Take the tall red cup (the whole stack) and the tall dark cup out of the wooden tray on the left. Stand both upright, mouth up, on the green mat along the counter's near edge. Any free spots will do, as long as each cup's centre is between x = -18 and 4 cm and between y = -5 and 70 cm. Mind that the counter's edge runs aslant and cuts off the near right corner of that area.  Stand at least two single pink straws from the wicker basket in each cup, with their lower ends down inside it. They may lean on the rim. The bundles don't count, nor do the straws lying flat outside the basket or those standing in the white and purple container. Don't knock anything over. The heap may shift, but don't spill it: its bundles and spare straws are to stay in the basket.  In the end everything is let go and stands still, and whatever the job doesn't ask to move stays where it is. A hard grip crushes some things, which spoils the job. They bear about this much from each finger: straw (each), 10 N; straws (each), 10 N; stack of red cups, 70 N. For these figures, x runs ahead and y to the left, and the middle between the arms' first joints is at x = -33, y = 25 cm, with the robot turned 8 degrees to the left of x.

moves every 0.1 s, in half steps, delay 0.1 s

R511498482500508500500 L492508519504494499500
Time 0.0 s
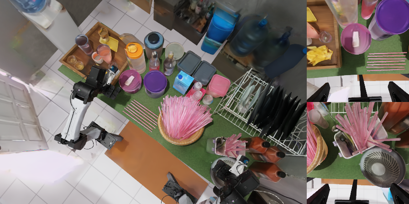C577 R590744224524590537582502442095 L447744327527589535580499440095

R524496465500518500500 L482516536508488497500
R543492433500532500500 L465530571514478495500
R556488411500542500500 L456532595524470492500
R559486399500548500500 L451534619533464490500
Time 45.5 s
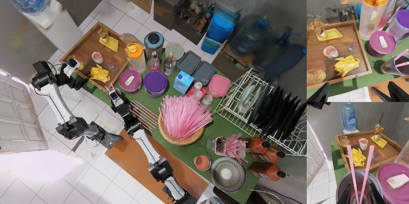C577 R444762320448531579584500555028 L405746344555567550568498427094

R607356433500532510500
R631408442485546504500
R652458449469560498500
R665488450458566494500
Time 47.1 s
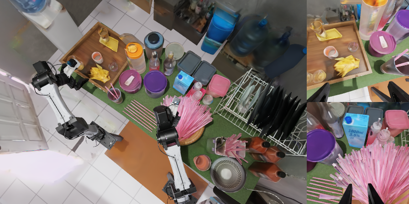C577 R531751297533575557588498452025 L405746344555567550568498427094

R628586474471534492500
R620582477474530492500
R594570482480522493500
R573562488488514494500
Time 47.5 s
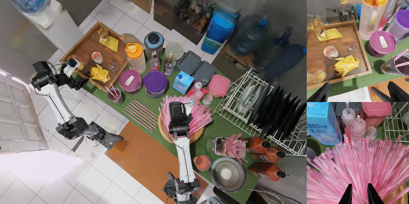C577 R550764295542581541579489439025 L405746344555567550568498427094

R551550492494506495500
R540540493498502494500
R531516494
R524498492
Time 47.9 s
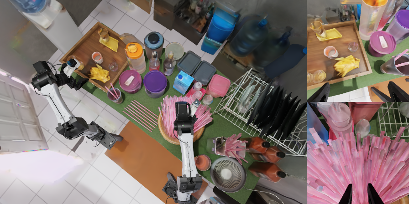C577 R555775294544583535576486437025 L405746344555567550568498427094

R520484490505498496500
R518480487
R515476484
R512472483
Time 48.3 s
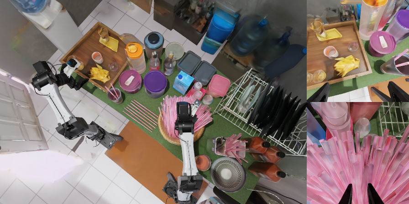C577 R557777295544582536576486437025 L405746344555567550568498427094

R511468484
R511468484
R512470483
R511472484
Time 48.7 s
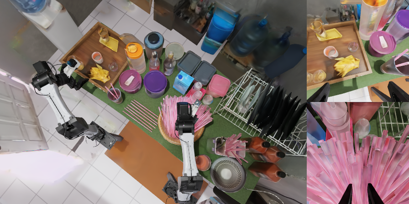C577 R557775294545582537577487437025 L405746344555567550568498427094

R506484488
R502498493
R499510496
R499512496494500499500
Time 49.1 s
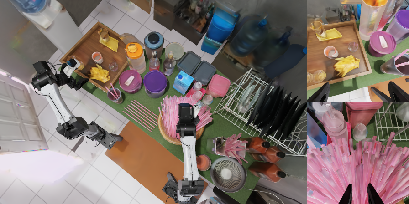C577 R558772293545581539577488437025 L405746344555567550568498427094

R500510497
R499508498
R500508500
R498508501
